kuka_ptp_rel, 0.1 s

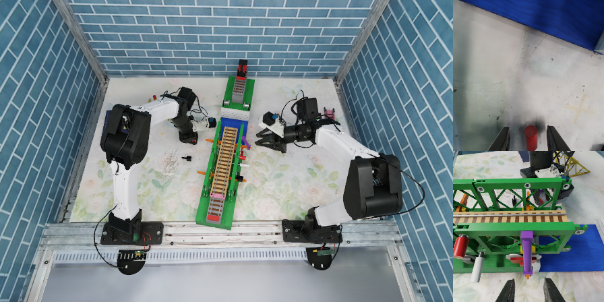R joints 8 82 51 -31 -54 -57, 288 -126 163, 16 84 -52, 98 -19 -2, 28. L joints -21 121 84 -45 12 58, 380 121 23, 5 -24 -97, -99 -16 -2, 36. Camera -171 13 890, 49 -3 -87, -1 -100 2

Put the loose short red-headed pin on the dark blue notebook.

R: GRIP(28.3)
L: PTP_REL {A1 0.02, A2 0.12, A3 0.24, A4 -0.10, A5 -0.03, A6 -0.05}
L: GRIP(35.6)
